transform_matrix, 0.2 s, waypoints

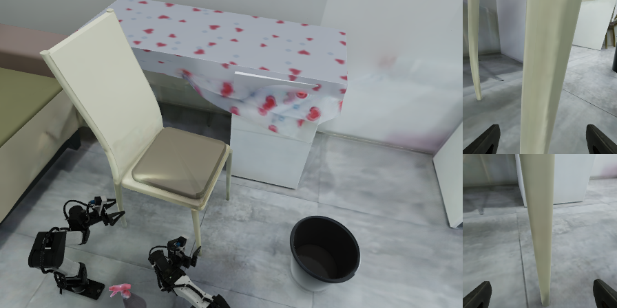R 244 -152 204, 96 -19 -21, -19 -98 1, 93. L 327 232 198, 74 -67 0, -67 -74 5, 79. Camera -325 -431 1453, 67 15 -73, 27 -96 5
right matrix: 0.207 -0.190 0.960 0.244 -0.033 -0.982 -0.187 -0.152 0.978 0.007 -0.210 0.204; gripper: 0.093
left matrix: 0.033 -0.672 0.739 0.327 0.043 -0.738 -0.673 0.232 0.999 0.054 0.005 0.198; gripper: 0.079

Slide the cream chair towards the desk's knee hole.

right matrix: 0.208 -0.191 0.959 0.244 -0.029 -0.981 -0.190 -0.152 0.978 0.012 -0.210 0.203; gripper: 0.094
left matrix: -0.004 -0.667 0.745 0.327 0.032 -0.745 -0.667 0.233 0.999 0.021 0.024 0.204; gripper: 0.080
